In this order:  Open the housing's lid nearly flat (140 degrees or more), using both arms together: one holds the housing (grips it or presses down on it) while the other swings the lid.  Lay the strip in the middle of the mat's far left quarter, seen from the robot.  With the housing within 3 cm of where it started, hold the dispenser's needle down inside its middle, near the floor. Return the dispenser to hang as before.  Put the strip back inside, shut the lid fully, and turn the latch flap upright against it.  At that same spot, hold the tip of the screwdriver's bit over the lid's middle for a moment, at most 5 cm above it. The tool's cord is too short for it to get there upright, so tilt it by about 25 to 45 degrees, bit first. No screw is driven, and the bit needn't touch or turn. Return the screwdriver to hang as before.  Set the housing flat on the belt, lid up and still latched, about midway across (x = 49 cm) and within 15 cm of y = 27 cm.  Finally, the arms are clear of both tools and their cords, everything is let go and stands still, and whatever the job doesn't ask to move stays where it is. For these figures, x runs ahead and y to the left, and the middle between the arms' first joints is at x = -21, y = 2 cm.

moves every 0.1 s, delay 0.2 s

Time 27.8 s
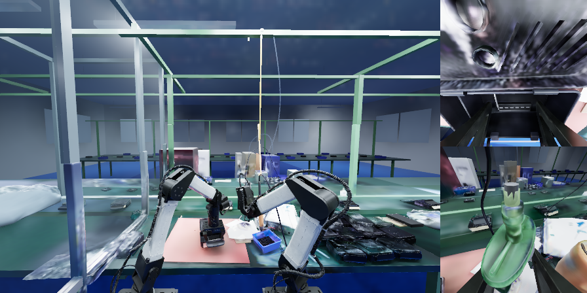C503 R542594445523526594597499476049 L492637418499600501598501518068

L499503499
L499503499
R500500499500500500460 L499503499500500500478
R500500499500500500460 L499503499500500500478
R501500500500500500470 L498502498499500501488
R501500500500500500476 L499499498500500501495
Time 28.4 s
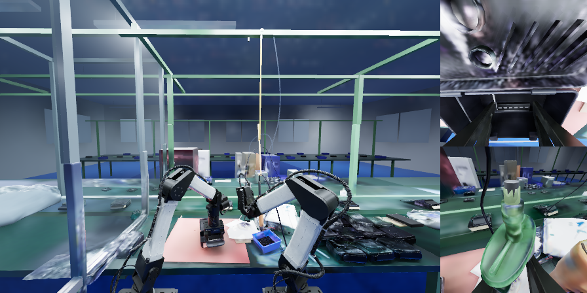C503 R543594445524526594597499476024 L492637418500600501598500518052

R500500500500500500476 L499499498500500501495
R499500499500499500476 L498499499499500501495
L497492498499500501505
L497485497
L496474494498500502500
L494462492497500503500
L491443492497499503500
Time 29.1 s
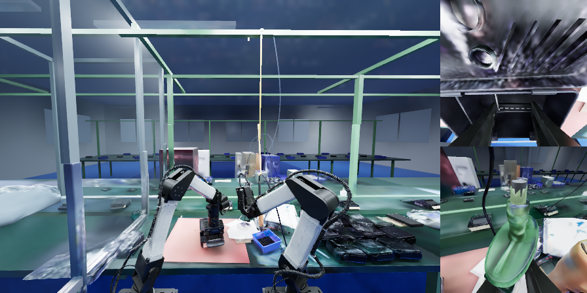C503 R543594445524526594597499476024 L492637418499600500598501518052

L490427494498499502500
L485425507501496500500
L480428518503493499500
L465447537506486498500
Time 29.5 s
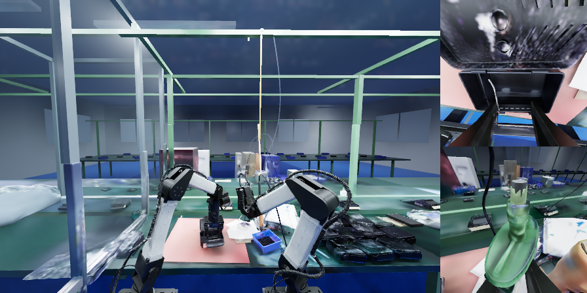C503 R543594445524526594597499476024 L491625418496600496598505518052

L454462551508482497500
L446472555508479498500
L445475557508479499500
R493498496500496501490 L447479556507480500500
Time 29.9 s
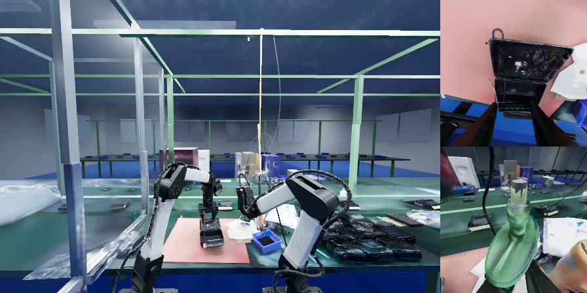C503 R543594445524526594597499476024 L479615432500600501593500537052

R485497493500492500490 L447483554505480501500
R474494487499486500490 L451490549504481501500
R463492483499481500490 L456494545504482501500
R455490481499478500490 L474511525498489501500
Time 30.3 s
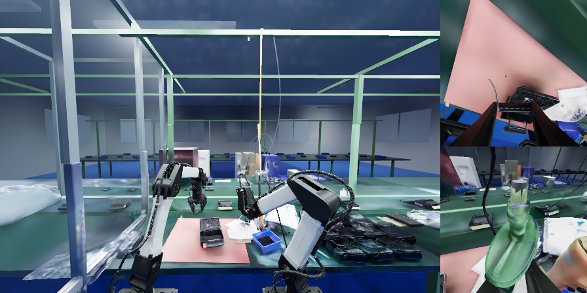C503 R540594443519526595598499480024 L462613451501600506582496557052

R451490481500477500490 L489525508494494501500
R444493481500476499490 L500534501496498501500
R439495481500475500490 L504537503
R435495480500474500490 L505536505504498499500
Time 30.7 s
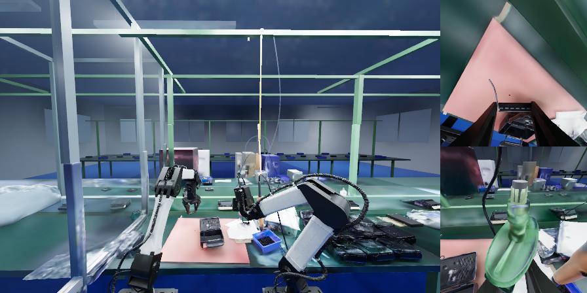C503 R526590437498526597600500502024 L455622456499600500577501563052

R433494480501473501490 L506534508506498499500
R431492481502473501490 L505523507506498499500
R428489482502472502490 L505512506504498499500
R433486484503475503490 L505504508505498499500
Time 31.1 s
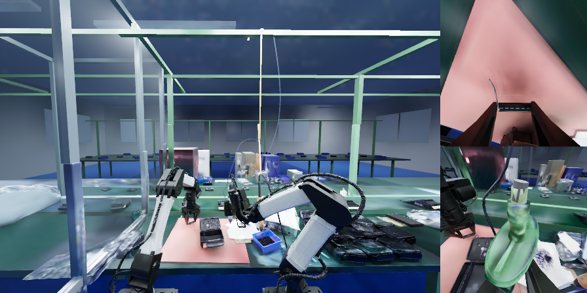C503 R510592429475528592596499527024 L454636452498600496577504563052

R438484485503477504490 L504501508504498499500
R455486491503484503490 L504500507504498500500
R466489494502488502490 L504497507503498500500
R477489498502492502490 L504496506503498500500
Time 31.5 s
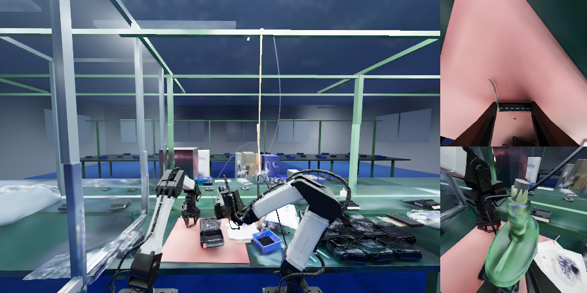C503 R495592424457529586589499545024 L454638452499600497577503563052

R481489499502494502490 L504496505503498500500
R482489499502494502490 L504495506503498500500
R482489499503495502490 L504495506503498500500
R482489499502495502490 L503495505503498500500
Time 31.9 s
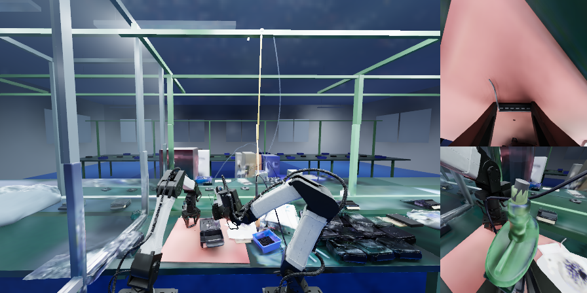C503 R494592423456529585588499547024 L454638452499600497577503563052

R485490499502495502490 L502495505
R491492500502497502490 L500495505
R495496500 L500495504
R497498500 L499495503
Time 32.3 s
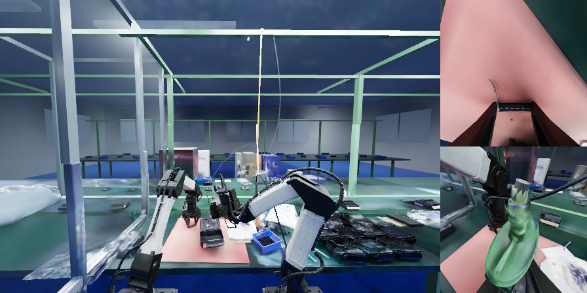C503 R490590423452527583587499550024 L455638453499600498576502565052

L499496503
L500496503
L500496503
L499496503
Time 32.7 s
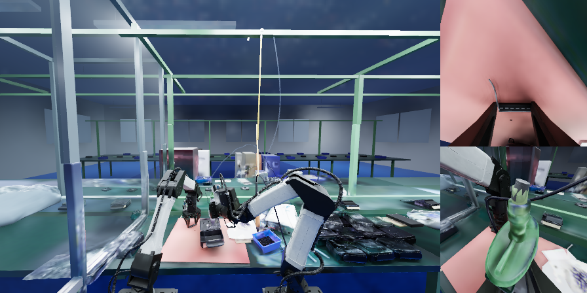C503 R489589423451526583586500551024 L455638453499600499576502565052

L499496502
L499496502
L499496502
L500496502
L500496502
L500496502
L500497501
L500498500
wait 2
